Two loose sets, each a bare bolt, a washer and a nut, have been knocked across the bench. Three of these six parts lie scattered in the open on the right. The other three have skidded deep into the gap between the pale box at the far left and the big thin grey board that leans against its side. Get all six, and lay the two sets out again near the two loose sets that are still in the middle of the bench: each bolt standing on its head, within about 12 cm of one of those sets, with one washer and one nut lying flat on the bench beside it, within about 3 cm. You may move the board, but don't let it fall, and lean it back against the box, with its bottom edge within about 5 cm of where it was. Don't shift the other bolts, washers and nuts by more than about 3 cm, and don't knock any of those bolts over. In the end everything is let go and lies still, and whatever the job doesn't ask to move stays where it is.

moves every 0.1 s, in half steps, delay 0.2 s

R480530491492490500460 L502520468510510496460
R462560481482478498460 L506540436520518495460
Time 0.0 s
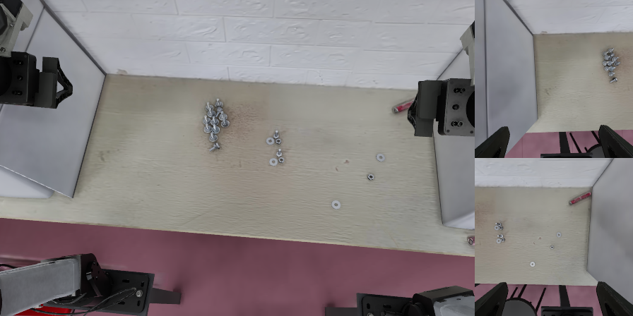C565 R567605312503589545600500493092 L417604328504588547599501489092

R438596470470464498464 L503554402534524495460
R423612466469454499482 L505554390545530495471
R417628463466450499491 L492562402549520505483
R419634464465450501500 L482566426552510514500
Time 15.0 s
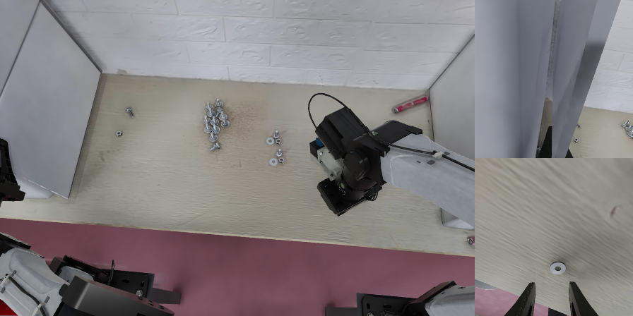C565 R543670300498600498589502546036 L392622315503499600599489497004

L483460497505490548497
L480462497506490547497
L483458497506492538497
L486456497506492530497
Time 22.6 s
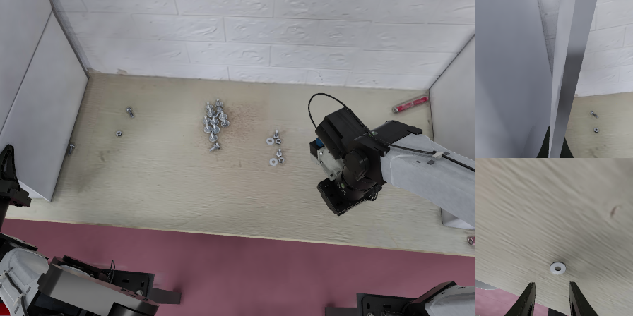C565 R543670300498600498589502546036 L392626315504498600599516496004

L497520500497494491497
L497524500496496490497
L497524500496496490497
L497522500496496490496
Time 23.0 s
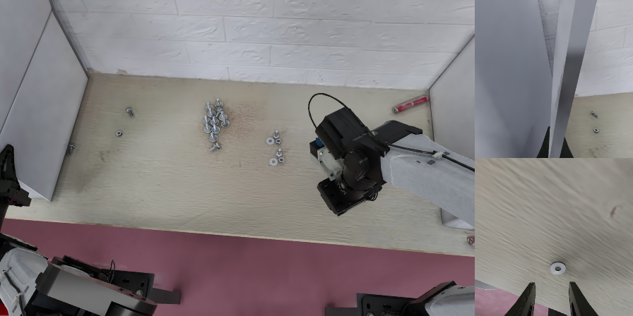C565 R543670300498600498589502546036 L391626315504498600599515496004

L497522500497496491497
L497522500497496491497
L497524500496496490496
L497522500497496491497
L497522500497496491496
L499522499496496493496
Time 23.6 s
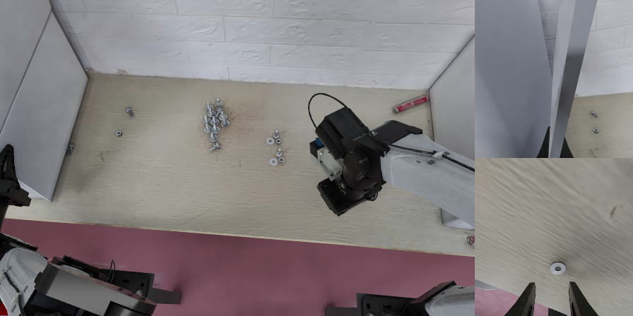C565 R543670300498600498589502546036 L391626315504498600599515496004

L499522499496496493496
L499522499496496493497
L497522500496496493497
L497522500496496493496
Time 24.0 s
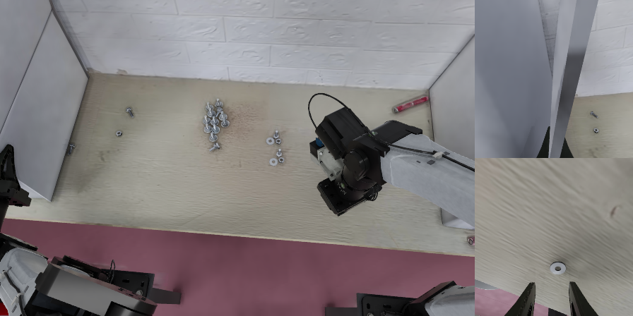C565 R543670300498600498589502546036 L391626315504498600599515496004

L497522500496496493496
L503522500495500486497
L507522499493506479497
L511518500492510474497
L516516499494514470497
L520514498492518469497
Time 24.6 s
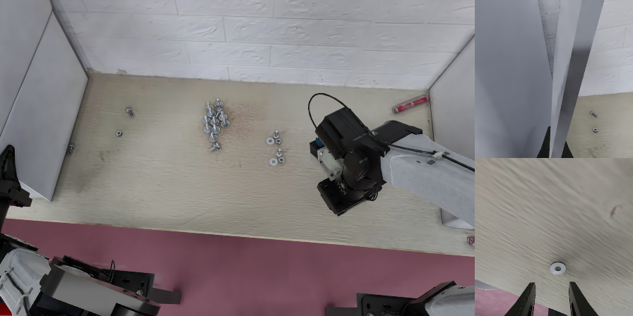C565 R543670300498600498589502546036 L392627315504499600599514496004

L526514498492522463497
L534514498492524460497
L544518497492528457497
L551518498491532453497
